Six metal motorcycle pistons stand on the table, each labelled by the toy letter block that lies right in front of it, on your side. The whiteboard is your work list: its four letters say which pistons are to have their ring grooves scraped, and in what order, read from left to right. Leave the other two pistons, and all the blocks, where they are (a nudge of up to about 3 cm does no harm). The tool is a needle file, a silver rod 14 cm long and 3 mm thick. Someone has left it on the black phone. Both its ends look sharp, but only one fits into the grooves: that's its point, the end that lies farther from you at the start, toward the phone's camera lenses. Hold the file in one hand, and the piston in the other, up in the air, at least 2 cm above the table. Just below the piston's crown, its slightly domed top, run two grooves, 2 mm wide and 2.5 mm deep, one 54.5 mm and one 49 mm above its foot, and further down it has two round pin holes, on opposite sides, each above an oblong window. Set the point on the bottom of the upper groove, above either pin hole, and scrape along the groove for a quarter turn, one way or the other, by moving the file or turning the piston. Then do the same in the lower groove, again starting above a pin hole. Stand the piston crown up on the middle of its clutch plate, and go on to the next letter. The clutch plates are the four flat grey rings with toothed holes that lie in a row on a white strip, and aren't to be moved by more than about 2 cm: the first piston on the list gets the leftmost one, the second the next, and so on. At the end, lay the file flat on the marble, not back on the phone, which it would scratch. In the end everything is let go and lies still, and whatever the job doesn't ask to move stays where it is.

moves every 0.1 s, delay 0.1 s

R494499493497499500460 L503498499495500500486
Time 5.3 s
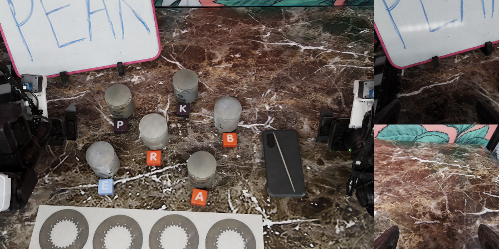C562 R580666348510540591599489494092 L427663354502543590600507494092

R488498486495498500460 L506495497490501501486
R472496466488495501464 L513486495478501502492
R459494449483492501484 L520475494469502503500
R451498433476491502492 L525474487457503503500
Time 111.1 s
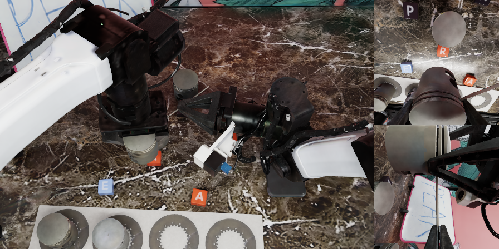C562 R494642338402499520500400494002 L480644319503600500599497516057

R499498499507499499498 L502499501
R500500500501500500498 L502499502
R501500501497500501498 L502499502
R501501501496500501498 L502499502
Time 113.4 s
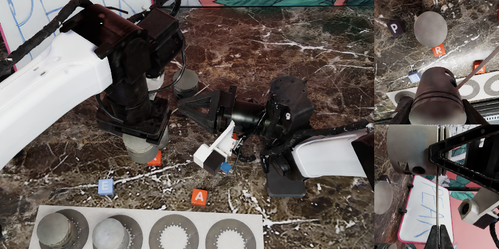C562 R494642338402498520500400494002 L480644319503600498592496461057

L501501499500566500490
L500501499499566500490
L500501499499567500490
L500501499499567500490
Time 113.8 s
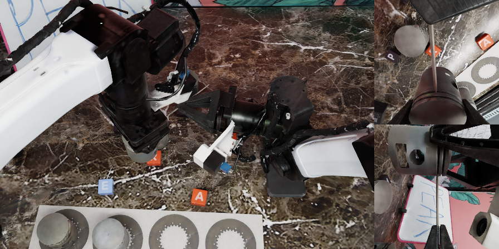C562 R494642338402499520500400493002 L479644318502600496553496415057

L501501499499567500490
L501501499499560499490
L502501499499553499490
R501501501 L502501499499536499490
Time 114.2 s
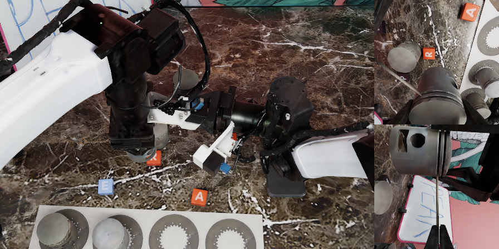C562 R494642337402499520500400493002 L478644318499600495497495400057

R503501502 L503501498499522499490
R503501502 L503501499499512498490
R502501502 L503501499499506498490
R502501502 L503501499499504498490
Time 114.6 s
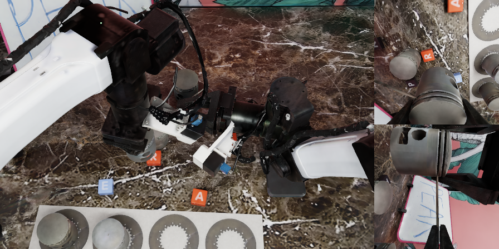C562 R494642337402499520500400493002 L477644318498600495480495402057

R502501502 L503501498499503498490
R502501502 L503501498
R502501502 L503501498
R502501501 L503501498
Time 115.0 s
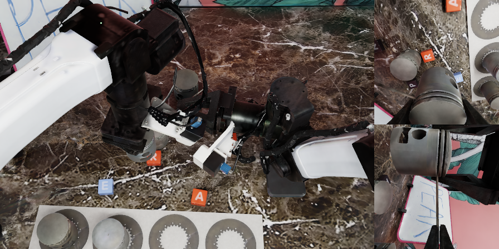C562 R494642337402499520500400493002 L478644318498600495478495403057

R501501501 L502501498
L501501498
L500501498
L500501498
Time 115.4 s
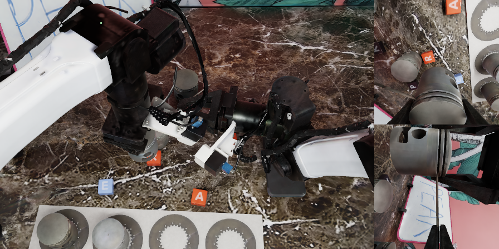C562 R494641338402498520500400493002 L478644318500600495477495403057

hold
hold
hold
L498501500
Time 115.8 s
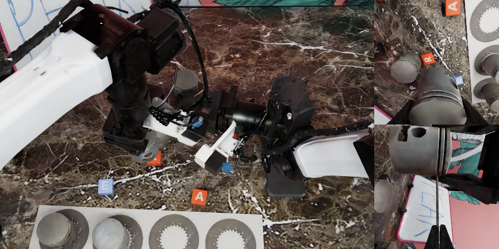C562 R494642338402499520500400493002 L479644318500600494477495403057

hold
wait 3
R505499506501502501498
R510498511501504501498
R526498524501509501498
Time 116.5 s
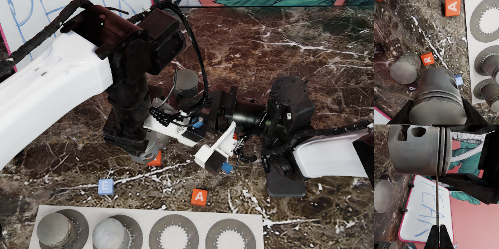C562 R495642338402499520500400493002 L479644318501600495477495403057

R541498535500513501498
R556498544497517502498 L497499498
R562497545495519503498 L497499498
R556496536494516504498 L497499498
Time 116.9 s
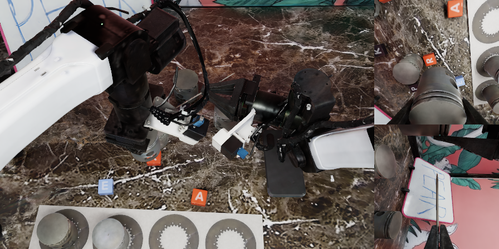C562 R511643351407499536500400496002 L479644319501600495477496403057

R549496529494514504498 L497500497
R535496519495510504498 L498499498
R524496513497507503498 L498500499
R512496506498504502498 L498500499
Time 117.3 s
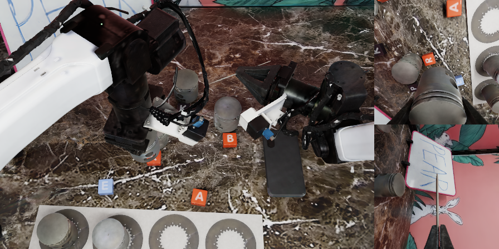C562 R524643358412499548502400501002 L479644318501600495477495403057

R506496503
R504496502
R504496502
R504496502 L503500493500498501490
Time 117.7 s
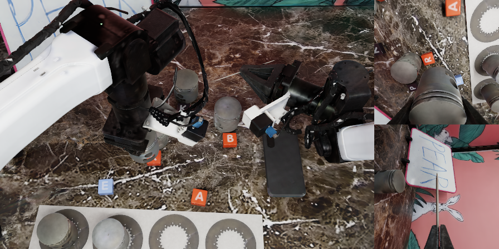C562 R525643358412499548503400502002 L479644318500600495477495403057

R504496502 L506500484500496501490
R503496501 L514500463500492501490
R502496501 L522500445500488500490
R501496500 L529502432500484499490
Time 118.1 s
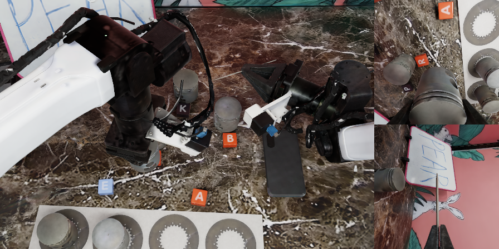C562 R526643359413499549503400503002 L481644308498600494480494402057

R500496499 L532503430501479499490
R500496499 L529521441501478499490
R500496499 L526537452501478499490
R500497499 L518551473501482499490
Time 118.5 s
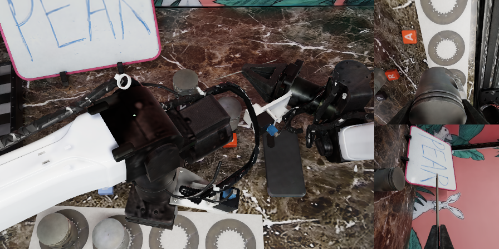C562 R526643359413499550503400503002 L488648284497600494491494401057

R500497499 L515554490502485497490
R500497499 L515545503503490495490
R500498499 L516537507503493494490
L516526508502496495490
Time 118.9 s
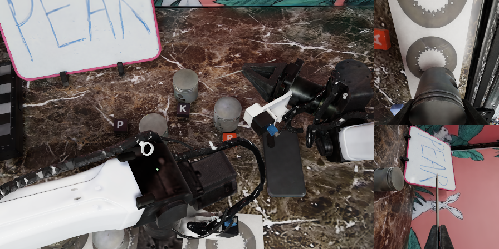C562 R526642359413498550503400502002 L489662280497600494501494400057

L513522506502497497490
L510516504
L506514503
L504512503
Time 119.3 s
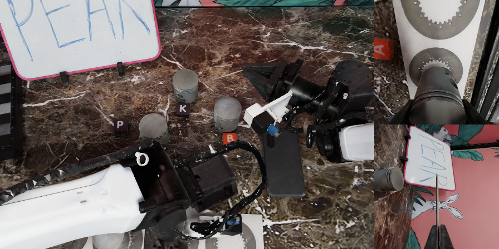C562 R526642359413498550503400502002 L491665281501600496503496400057

L503511502
L503511501
L502511501
L502510501
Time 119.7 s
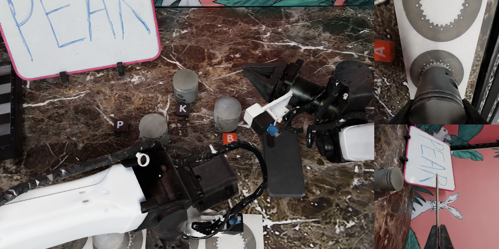C562 R526642359413498550503400502002 L492666281500600496503496400057

L501506501
L501502501
hold
hold
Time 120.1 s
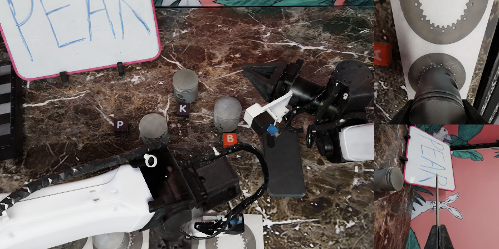C562 R526642359413498550503400502002 L492668281500600496504496400057

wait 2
L500503500
L501505500
L501505500
L501503500
L501503500500500500518
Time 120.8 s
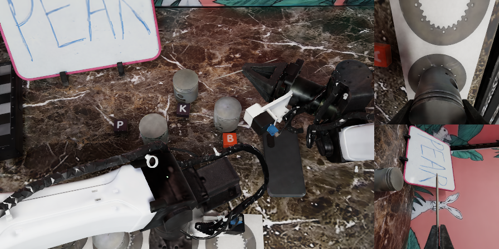C562 R526642359413498550503400502002 L492668281500600496504496400057

L500503500500500500518
L500503500499500500516
L499503500
L499502500
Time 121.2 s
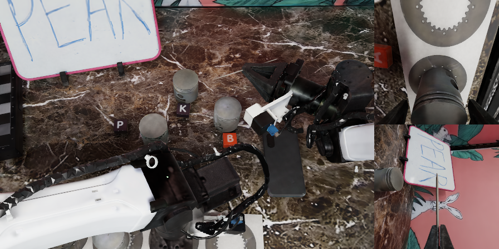C562 R526642359413498550503400502002 L493669281500600496504496400074

hold
hold
hold
L500492499500501500507
L500484499500501500507
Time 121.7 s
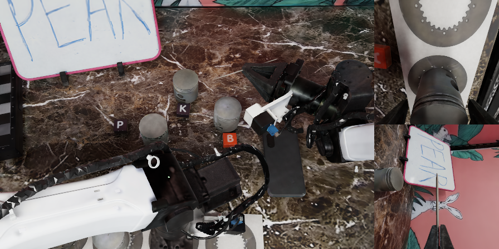C562 R526642359413498550503400502002 L493669281500600496504496400077

L499468503500502500500
L501451508500503499500
L499453527501512498500
L491463544500519499500
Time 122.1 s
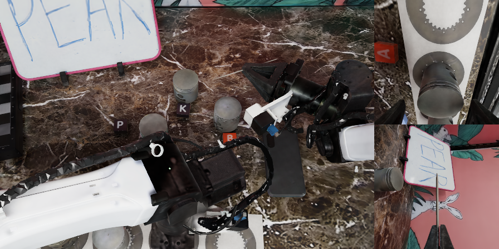C562 R526642359413498550503400502002 L494659284501600496501496400080

L483481561499529501500
L483494569499537502500
L486501573499543502500
L488501574499546500500
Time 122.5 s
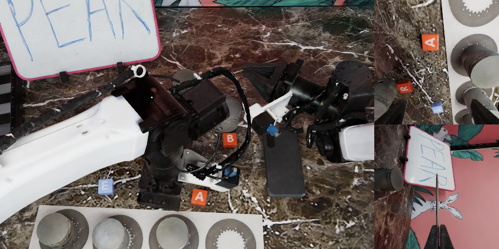C562 R526642359413498550503400502002 L489657307499600495478495403080

L491498566500544499500
L491497557500540499500
L494496537499532500500
L496496523498525501500
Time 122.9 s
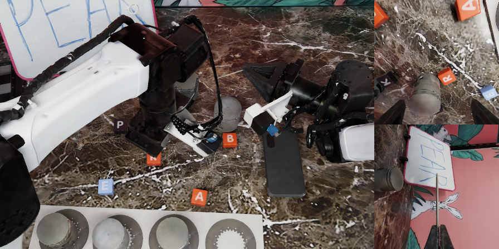C562 R526642359413498550503400502002 L487658330499600497446497416080

L497496509498516501500
L497495501498510501500
L497495498498506500500
L498495499499503500500
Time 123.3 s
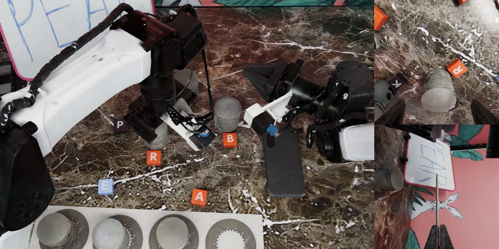C562 R526642359413498550503400502002 L486658332497600496436495423080

L498495500
L498495500
L499495500
L500496500
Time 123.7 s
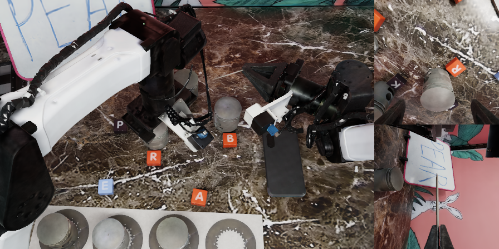C562 R526642359413498550503400502002 L486658332497600495435495424080

L500498499
hold
hold
hold
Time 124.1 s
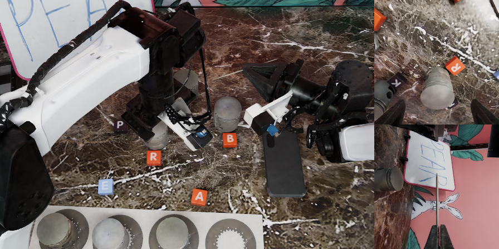C562 R526642359413498550503400502002 L486657332497600495435495425080

L496501503
L492503507
L486513512
L483522516
L488531511
L495534506
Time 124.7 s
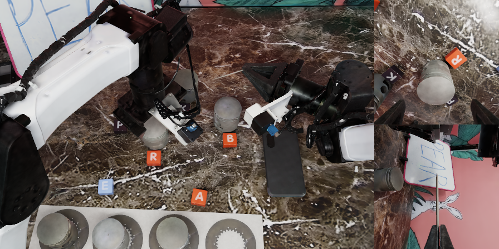C562 R526642359413498550503400502002 L480661336498600495436495423080

L502530503
L505523503
L505515503
L504511501
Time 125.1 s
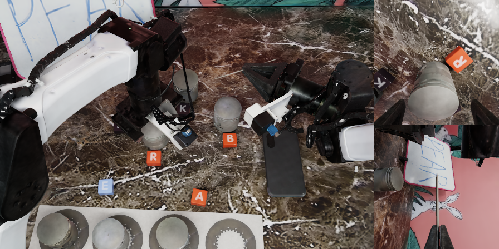C562 R526642359413498550503400502002 L480666337498600495435495424080

L503509500
L502509498
L502509498
L501509498
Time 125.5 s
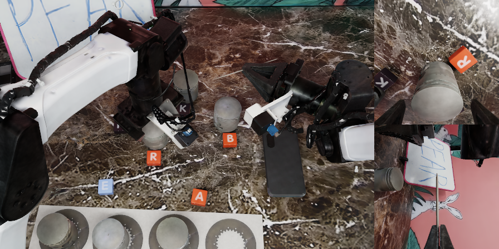C562 R526642359413498550503400502002 L480667337498600496435496424080

L501508498
L501506498
L501502499
hold
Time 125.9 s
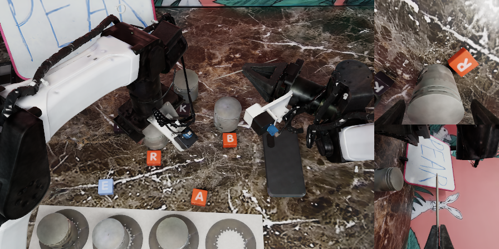C562 R526642359413498550503400502002 L480669337498600495435495424080

hold
hold
L500500500500500500460
L500500500500500500460
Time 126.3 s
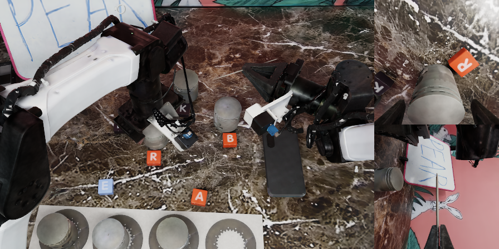C562 R526642359413498550503400502002 L480669337498600495435495424062

L500500500500500500460
L500500499499500500460
L500500499499500500460
L500500500500500500460
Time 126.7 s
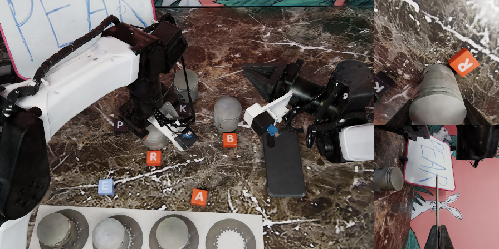C562 R526642359413498550503400502002 L480669337498600495435495424059

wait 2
R494500497500498500498 L500492499
R488500495500496500498 L500484500
R472500485500492500498 L499461499501499499490
R457500477500488500498 L500438499503499498490
R442500466500484500498 L497429487503491498490
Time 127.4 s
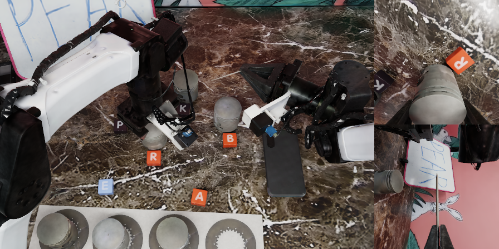C562 R521642356411498545503400502002 L480663337498600495435494424059

R438500461500482500498 L492428471502484499490
R447500463500485500498 L487444455500477500490
R456500467500487500498 L487455450500474500490
R471500477500491500498 L488470460501477500490
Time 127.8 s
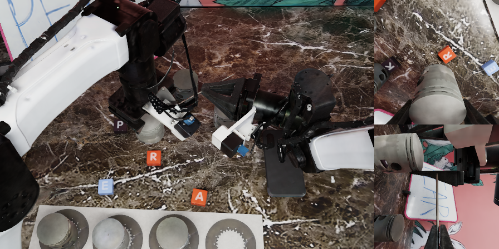C562 R502642344404498528503400503002 L478649328498600494447494415059

R480500484500494500498 L491482471500480500490
R489500491500497500498 L495487487502486499490
R493500495 L498488494503491498490
R495500496 L499486497504495498490
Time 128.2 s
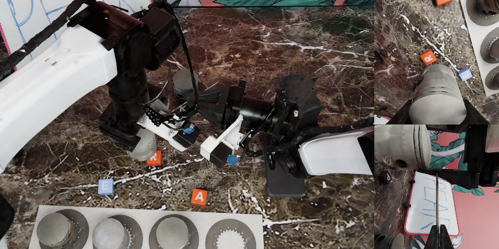C562 R498642341403498524503400503002 L476648321496600491460490409059

R496500497 L500484498505496497490
R496500496 L500484498505497497490
R496500496 L500484498505498497490
R496500497 L500486499504499497490
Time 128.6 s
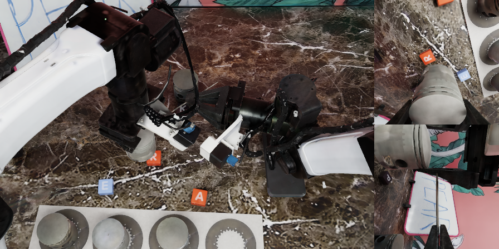C562 R497642340403498524503400503002 L476646321498600492462492408059

R497500498 L500491500503499498490
L500498500
hold
L500502501
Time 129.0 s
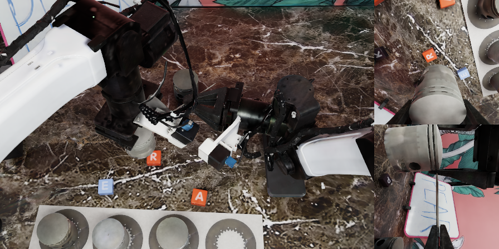C562 R497642340403498523503400503002 L476644320499600495463495407059

hold
hold
hold
hold
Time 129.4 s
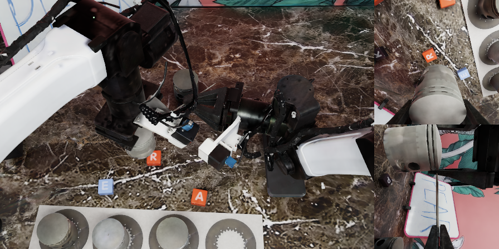C562 R497642340403498523503400503002 L476644321499600495463495407059

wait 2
R497500497502498499498 L501500500
R494500494504497499498 L502500499
R491500492504497499498
R490500492503497500498
